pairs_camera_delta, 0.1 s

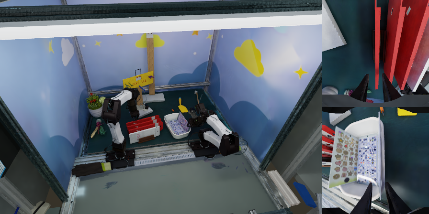R 222 141 1369, -41 38 83, 89 0 45, 30. L -193 82 1366, 9 75 66, 35 59 -72, 30. Camera 1051, 0 -78 -62

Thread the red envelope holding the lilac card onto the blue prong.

R: rotation rx=-0.1 ry=+0.0 rz=+0.0 grip=-4 | L: position x=+0 y=+0 z=+0 grip=+1
